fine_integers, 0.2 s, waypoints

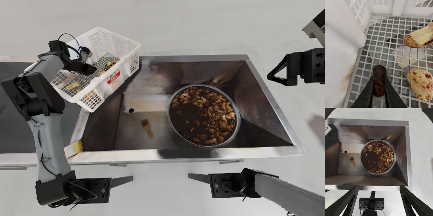R 271 -347 330, 50 -2 -87, 1 -100 3, 90. L 634 418 7, 58 -20 -79, -40 -91 -6, 22. Camera 59 -2 564, 47 -3 -88, -3 -100 1
27081,-34708,33027,30103,236,8075,8986,63391,41815,688,28330,-6225,9813,2190

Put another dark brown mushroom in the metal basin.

27084,-34705,33034,30096,236,8099,8977,62963,41937,1975,28329,-6233,9852,2034
